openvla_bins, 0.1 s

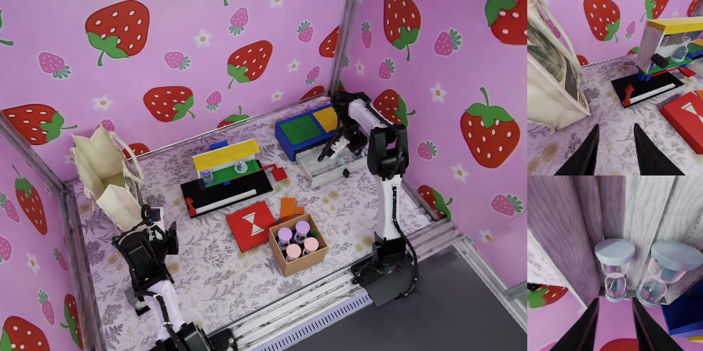R 337 -97 1289, 30 54 79, -41 -67 62, 42. L -288 149 1026, 0 -52 85, 100 -1 -1, 45. Camera 1096, -1 -56 -83

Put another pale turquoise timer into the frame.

130 130 134 130 128 128 110 128 128 128 128 128 128 125
